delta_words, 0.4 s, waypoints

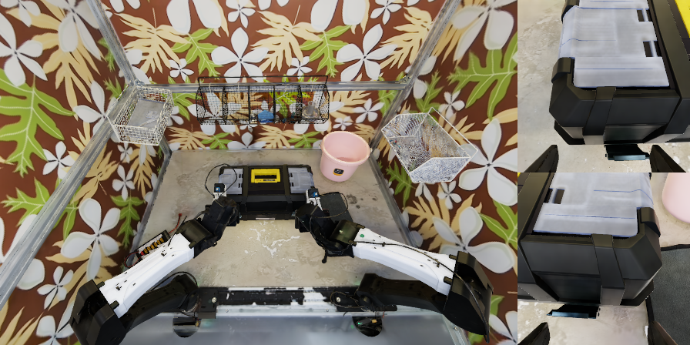R 169 713 373, -5 65 76, 100 0 7, 69. L -135 696 388, 4 63 78, 100 -3 -2, 69. Camera 874, -1 78 62, 100 2 0

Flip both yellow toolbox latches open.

R right 9 up 7 tipnear 2 tipright 1 open 1 L left 10 down 11 near 8 tipnear 4 cw 1 tipleft 3 open 1
